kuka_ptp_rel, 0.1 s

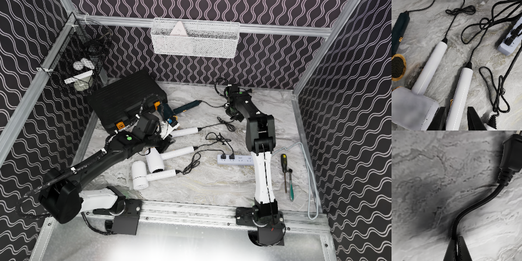R joints 14 141 116 -52 15 49, 517 -225 14, 27 -21 -94, -60 -80 1, 4. L joints -31 69 49 -27 13 12, 269 94 172, 45 -53 -72, -76 -65 1, 26. Camera -163 -30 988, 51 2 -86, 7 -100 1

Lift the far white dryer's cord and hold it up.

R: PTP_REL {A1 0.01, A2 -0.30, A3 0.66, A4 -0.98, A5 0.01, A6 -0.01}
R: GRIP(0.0)
L: GRIP(25.7)
